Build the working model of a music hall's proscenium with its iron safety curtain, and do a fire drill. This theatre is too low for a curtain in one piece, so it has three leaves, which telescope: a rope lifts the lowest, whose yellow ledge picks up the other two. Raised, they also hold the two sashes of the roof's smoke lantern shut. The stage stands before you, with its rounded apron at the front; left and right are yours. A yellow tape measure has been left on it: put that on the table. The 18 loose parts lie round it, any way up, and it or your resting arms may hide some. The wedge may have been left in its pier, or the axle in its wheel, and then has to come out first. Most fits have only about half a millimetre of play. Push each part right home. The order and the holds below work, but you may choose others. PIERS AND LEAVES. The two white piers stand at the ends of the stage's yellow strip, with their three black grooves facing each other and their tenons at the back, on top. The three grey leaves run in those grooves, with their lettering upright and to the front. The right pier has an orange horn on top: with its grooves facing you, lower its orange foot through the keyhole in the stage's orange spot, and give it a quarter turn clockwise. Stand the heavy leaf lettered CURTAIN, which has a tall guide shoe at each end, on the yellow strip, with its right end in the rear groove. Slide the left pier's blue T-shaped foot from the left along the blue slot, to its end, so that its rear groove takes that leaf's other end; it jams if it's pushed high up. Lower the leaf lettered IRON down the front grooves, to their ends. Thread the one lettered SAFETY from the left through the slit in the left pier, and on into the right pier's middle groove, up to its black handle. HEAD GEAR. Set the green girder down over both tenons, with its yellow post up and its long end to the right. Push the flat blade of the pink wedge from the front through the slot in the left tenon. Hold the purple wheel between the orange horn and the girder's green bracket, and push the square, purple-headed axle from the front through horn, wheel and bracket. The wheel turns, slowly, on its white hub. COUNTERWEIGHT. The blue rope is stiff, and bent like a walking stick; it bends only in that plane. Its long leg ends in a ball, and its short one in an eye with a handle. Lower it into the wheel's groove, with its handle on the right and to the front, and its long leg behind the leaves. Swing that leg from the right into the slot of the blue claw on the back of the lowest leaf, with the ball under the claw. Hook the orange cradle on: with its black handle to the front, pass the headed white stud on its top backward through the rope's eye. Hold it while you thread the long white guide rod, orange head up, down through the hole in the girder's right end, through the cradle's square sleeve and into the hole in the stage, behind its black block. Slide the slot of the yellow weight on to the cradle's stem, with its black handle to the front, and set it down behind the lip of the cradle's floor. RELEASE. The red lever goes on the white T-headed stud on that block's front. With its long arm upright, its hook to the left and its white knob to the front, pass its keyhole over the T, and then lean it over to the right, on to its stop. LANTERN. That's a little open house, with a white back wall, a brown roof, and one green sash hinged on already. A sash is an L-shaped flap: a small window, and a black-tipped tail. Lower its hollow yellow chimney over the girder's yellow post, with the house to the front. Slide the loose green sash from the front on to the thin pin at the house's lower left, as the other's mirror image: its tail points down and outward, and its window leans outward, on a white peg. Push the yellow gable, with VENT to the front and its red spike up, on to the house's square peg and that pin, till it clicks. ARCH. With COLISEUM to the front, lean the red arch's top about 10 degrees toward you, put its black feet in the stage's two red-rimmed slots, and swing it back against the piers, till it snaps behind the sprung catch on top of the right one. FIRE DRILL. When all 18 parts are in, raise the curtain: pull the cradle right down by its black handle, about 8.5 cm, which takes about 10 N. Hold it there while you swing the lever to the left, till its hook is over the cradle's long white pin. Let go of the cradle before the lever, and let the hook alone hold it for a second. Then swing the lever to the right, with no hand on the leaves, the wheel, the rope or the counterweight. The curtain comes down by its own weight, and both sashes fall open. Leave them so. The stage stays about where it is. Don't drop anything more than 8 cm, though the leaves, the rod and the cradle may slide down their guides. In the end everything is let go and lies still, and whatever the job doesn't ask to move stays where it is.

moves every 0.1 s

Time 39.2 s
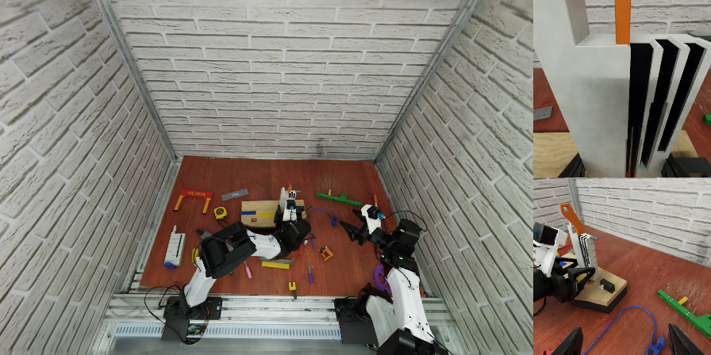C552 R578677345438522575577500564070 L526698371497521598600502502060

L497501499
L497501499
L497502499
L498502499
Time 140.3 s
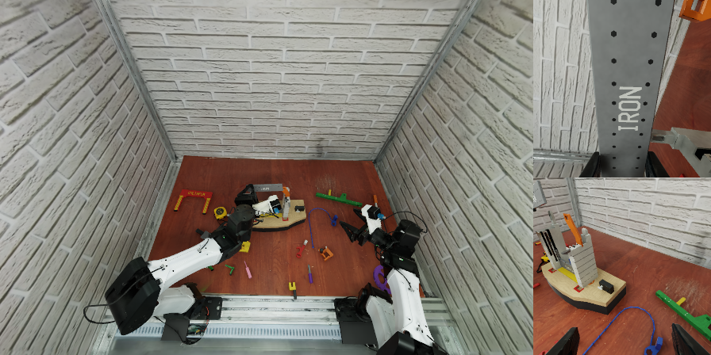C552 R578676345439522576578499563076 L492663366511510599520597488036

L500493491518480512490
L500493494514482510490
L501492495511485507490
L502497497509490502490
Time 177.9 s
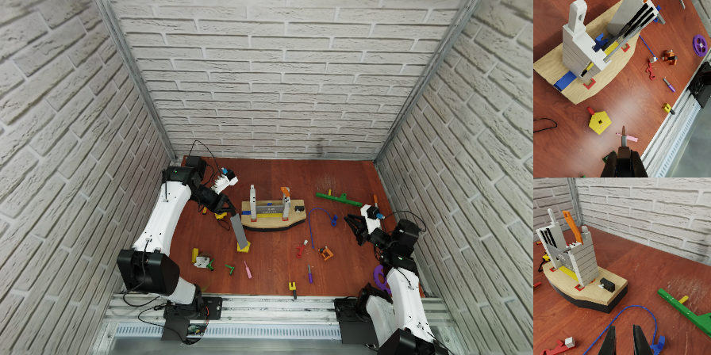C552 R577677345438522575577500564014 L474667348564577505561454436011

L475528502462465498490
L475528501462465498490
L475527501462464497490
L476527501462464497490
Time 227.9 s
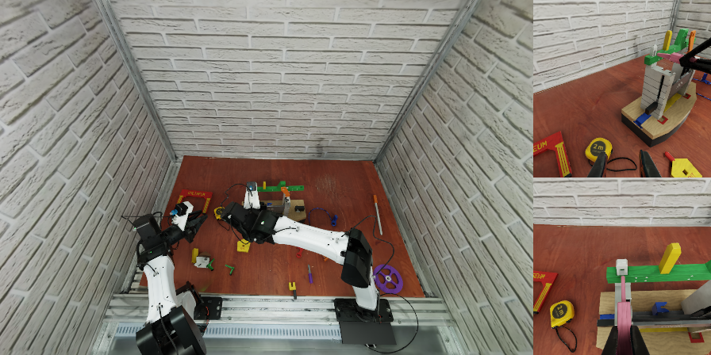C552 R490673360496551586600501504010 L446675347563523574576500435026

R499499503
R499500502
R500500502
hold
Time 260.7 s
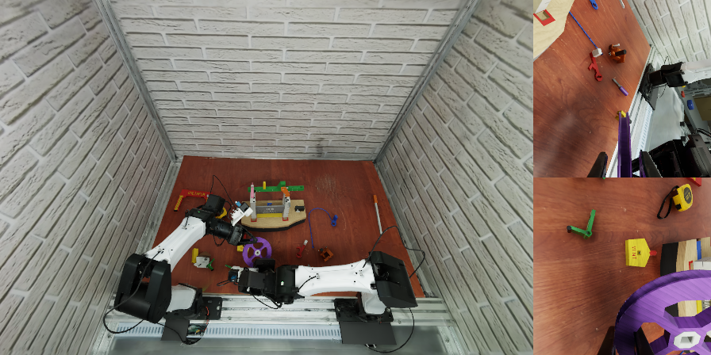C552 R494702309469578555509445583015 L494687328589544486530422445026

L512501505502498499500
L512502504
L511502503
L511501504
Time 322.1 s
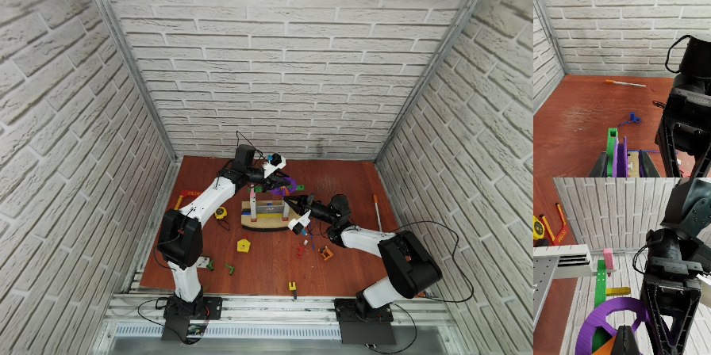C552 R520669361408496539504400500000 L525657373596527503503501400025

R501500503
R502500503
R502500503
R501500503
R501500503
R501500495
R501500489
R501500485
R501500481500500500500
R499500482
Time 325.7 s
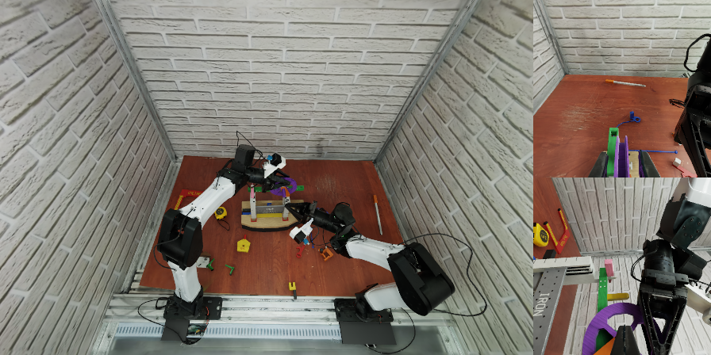C552 R521670353409497541504400502000 L524657373596527503503501400025

R513530507469507496500 L469495491
R519529508465510497500 L463490489
R525526508462513498500 L463484488501502498500
R530527509460516498500 L465481487502502497500
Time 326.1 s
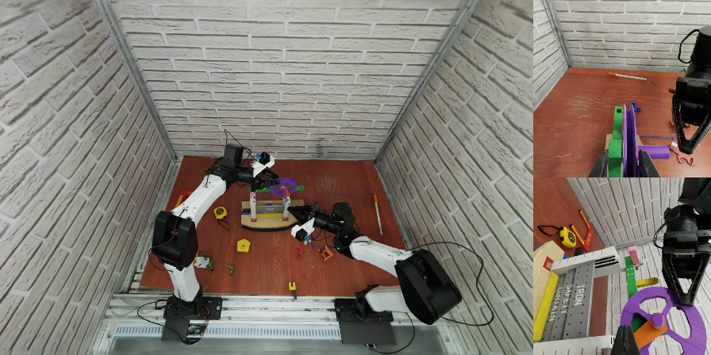C552 R524676353411510545503404527000 L515657374596529504505499400025

R533529509456519499526 L463485485501500497500
R536528508455522499526 L459491483500497497500
R537523508456524500518 L450501478498492497500
R537518509458526500500 L444506474497489496500
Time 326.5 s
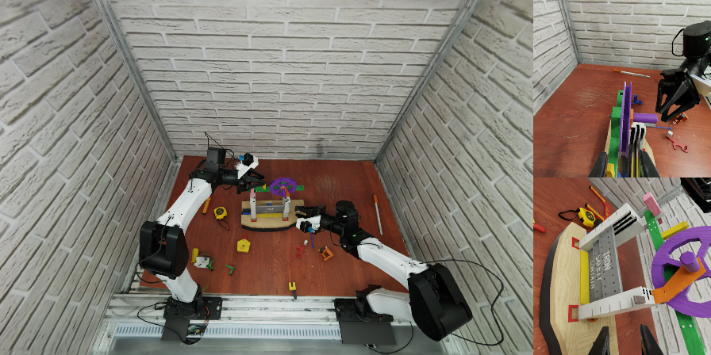C552 R535685355422534553511424564026 L499657371595528512513498401025

R538516508459527500500 L440509472499486496500
R538516506460528500500 L441509473501484496500
R539515504461529499500 L442511472502482496500
R539514502462529498500 L443513471503481496500
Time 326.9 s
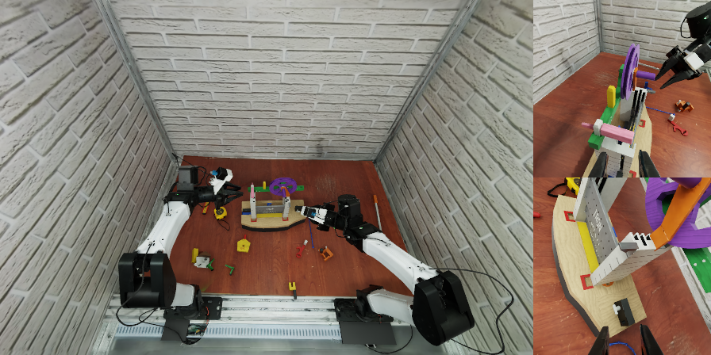C552 R543689357435552556527447580026 L480662364592527529532495405025

R540513501463530498500 L443516471504479497500
R540515500463531497500 L444517472504477498500
R540519498462531496500 L447517473505477498500
R541519496462531495500 L451517474506477499500
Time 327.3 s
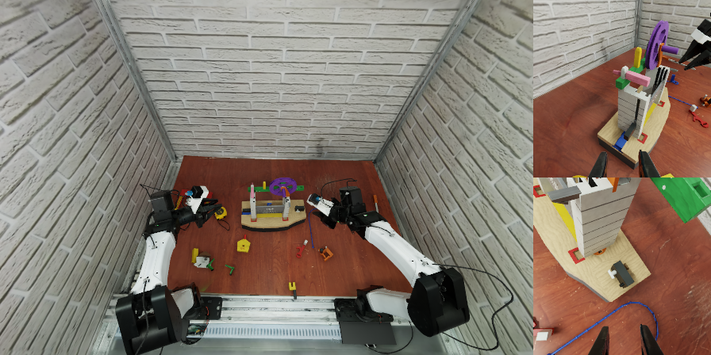C552 R555692360454573550551476582026 L458670354578526558560498420025

R541517495464532493500 L461516478505480499500
R541515494465532492500 L469514480504484499500
R541515493466533491500 L481509486503489499500
R542514492466533490500 L487506490502493499500
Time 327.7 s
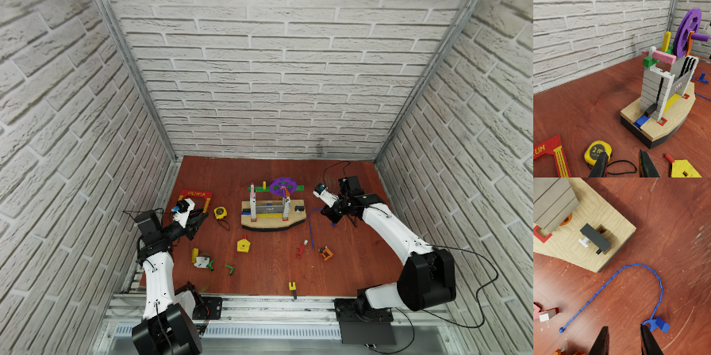C552 R565696361472589536573495569026 L447674349564524573575500434025

R543514492467533488500 L496503494
R542513493468532487500 L499502496
R540513495471530486500 L501502496
R539514496474528486500 L502501496
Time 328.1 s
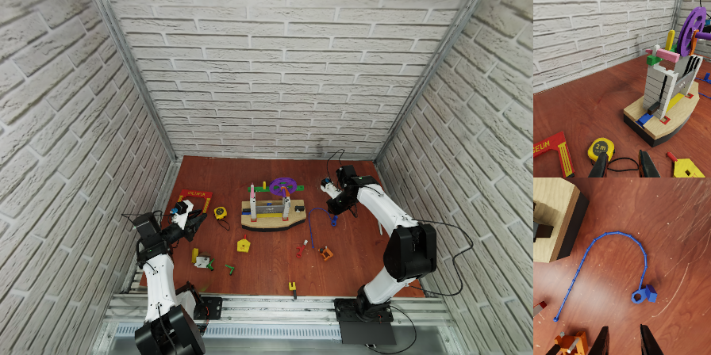C552 R575701364491598515589501546026 L446675348563524574576501435025

R534515499479524488500 L502501496
R530516503483520489500 L502501496
R521518504488514493500 L502501497
R515520505492510496500
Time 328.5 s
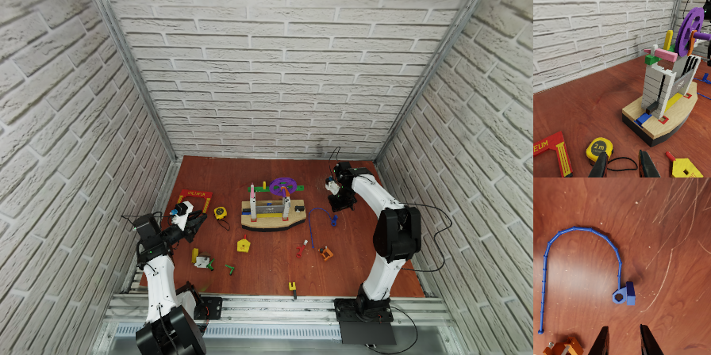C552 R581707368501600502595499531026 L446675347563523574576500435025

R510519498494506498500
R508517496495504499500
R507511495496503499500
R507508493496503499500
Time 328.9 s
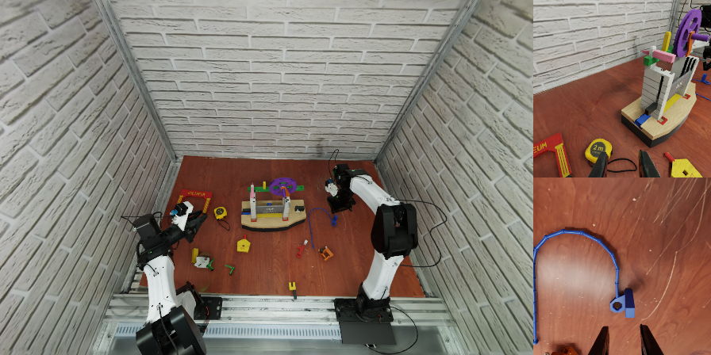C552 R582711368501600501596499529026 L446675347564522574576500435025

R507505493496503499500
R507504493496503499500
R507503493495503499500
R507503492495503499500
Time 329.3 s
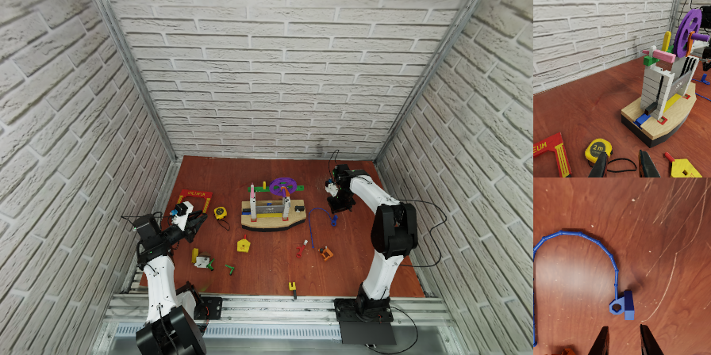C552 R582712369501600501596499528026 L446675347564522574576500435025

R506503493496502499500
R504501494497502500500
R502500496
R500500497
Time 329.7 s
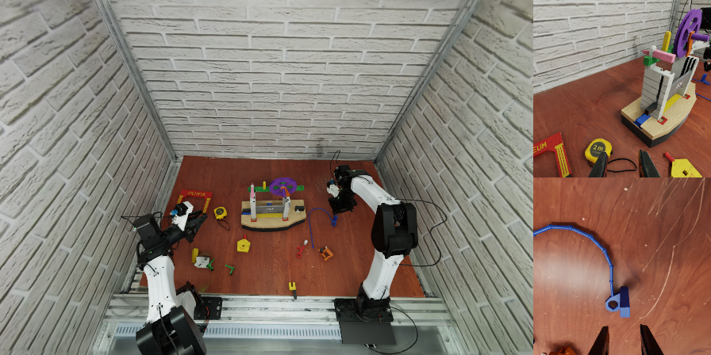C552 R583712367501600498596499526026 L446675347564522574576500435025

hold
hold
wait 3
R501507500
R502514500500499499500
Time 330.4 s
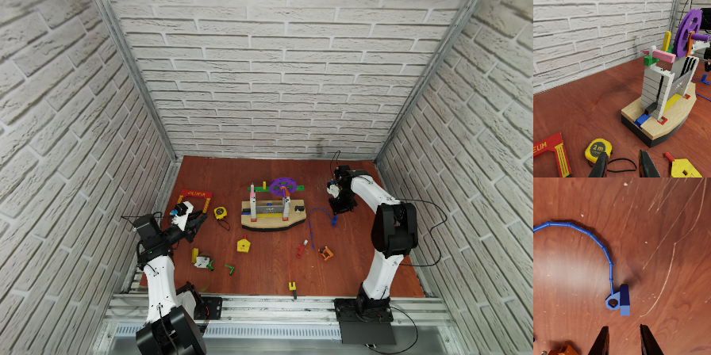C552 R583713367501600497597499526026 L446675347564522574576500435025

R502514500
R502515502
R501514504
R501512504
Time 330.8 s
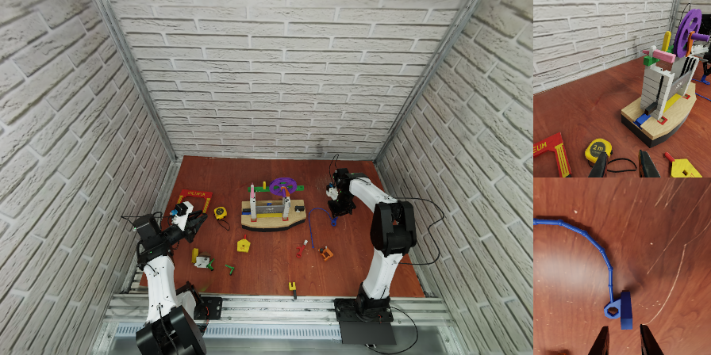C552 R584717366502600496597500526026 L446675347564522574576500435025

R501512503
R501511503
R501511503
R501510503
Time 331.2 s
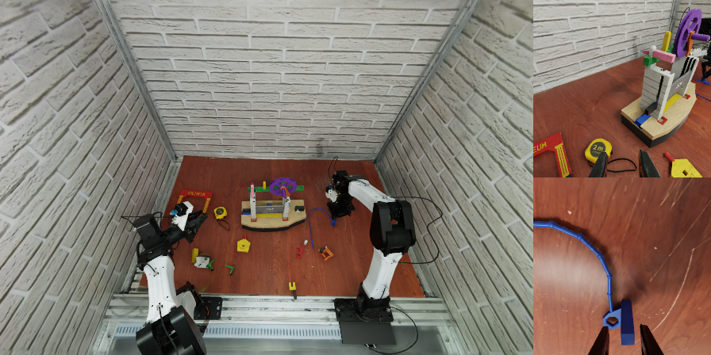C552 R584720366502600496597500526026 L446675347564522574576500435025

R501509503
R501508503
R501506503
R501504503
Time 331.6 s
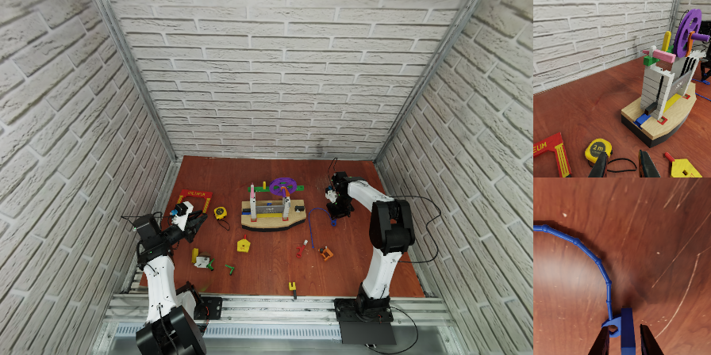C552 R584722366502600496597499526026 L446675347564522574576500435025

R501503502
R502502502
R502502502
R502502501
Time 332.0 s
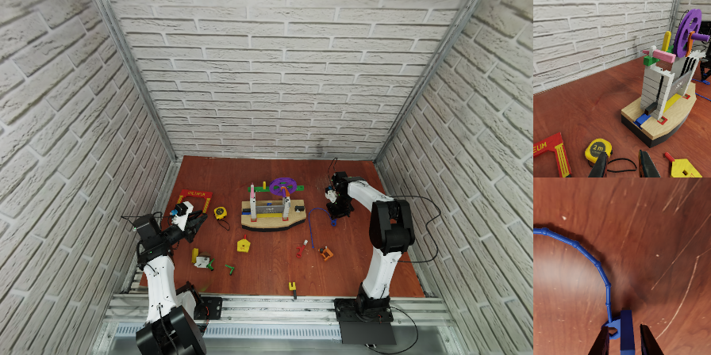C552 R584722367502600497597499526026 L446675347564522574576500435025

R501502501
hold
hold
hold
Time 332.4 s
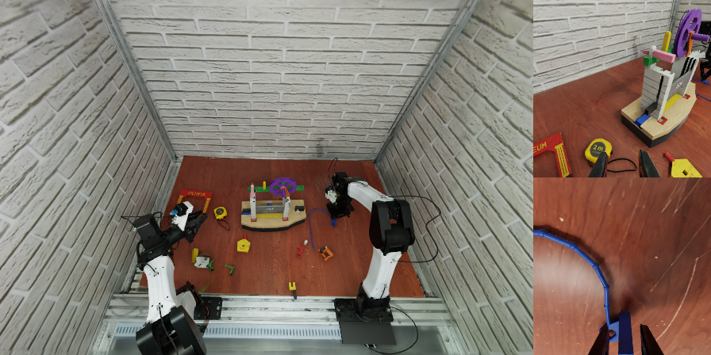C552 R584723367502600497596499526026 L446675347564522574576500435025

hold
hold
hold
R500500499500500500475
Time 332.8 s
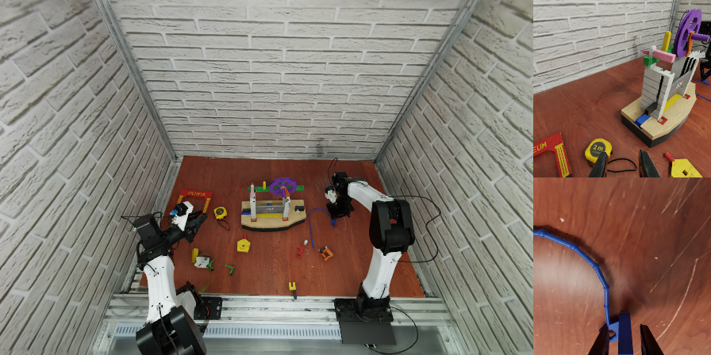C552 R584723367502600497596499527018 L446675347564522574576500435025

R500500499500500500475
R500500499500501500491
R500499499500500500492
R500499499500500500492
R500499500500501500492
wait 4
R501488492497501499492 L505505501493503498500
R502477484493501499492 L511510503485506496500
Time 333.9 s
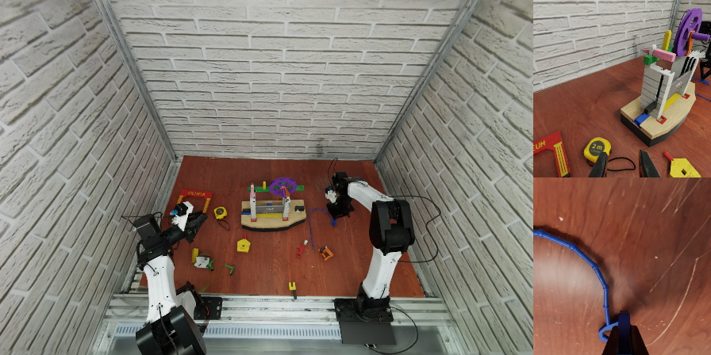C552 R584723367502600497596499527009 L446675347564523574576499435025

R502465485494503499492 L518510507478510495500
R502454491497505499492 L522508511475513495500
R500438500506503501492 L527506514471517496500
R498426504511500503492 L531504516468520497500
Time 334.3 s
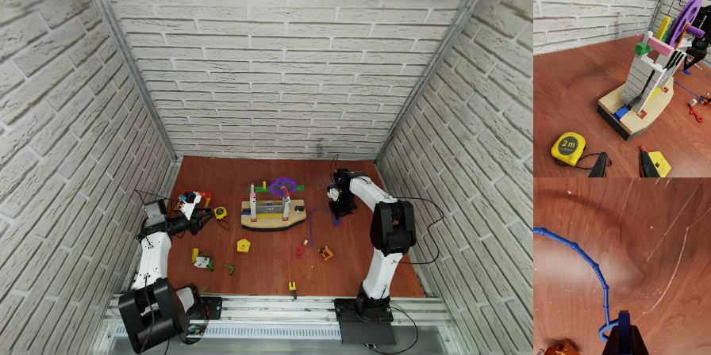C552 R584716363503599490597500524009 L452679352574535557566477429025

R496419506518485498492 L535501523467524500500
R493418509523472493492 L537499525468526502500
R490429507525466485492 L537498529474525504500
R486438508527465479492 L536497531479524505500
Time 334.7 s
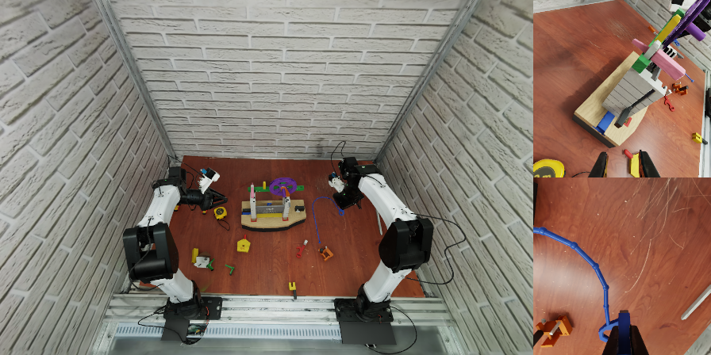C552 R583692365509599514589486543009 L465678368584550520545455423025

R485447506528467476492 L531496532489519505500
R486453504528470475492 L527495533496515504500
R485453504530473475492 L519497522499510502500
R482449505532475476492 L514497516500507501500
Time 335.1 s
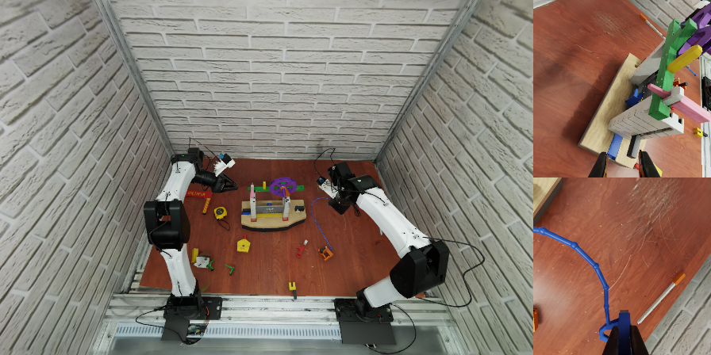C552 R577682363522589540564456563009 L474677381584554507535456417025

R478444504536478478492 L508500505498504500500
R476440502539481480492 L505501501497503500500
R473435498544485484492 L503501498497502499500
R471430495548489489492 L503501498498502499500
